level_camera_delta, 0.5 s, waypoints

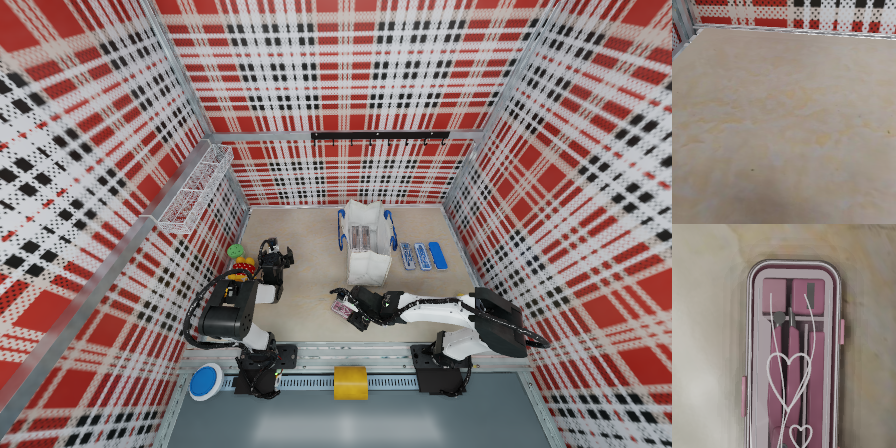R 60 836 258, -40 89 21, 50 2 87, 64. L -265 787 509, -20 32 93, 98 3 20, 91. Camera 895, -1 77 64, 100 1 0

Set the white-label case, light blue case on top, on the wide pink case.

R646484519496504491501 L500500500500500500500
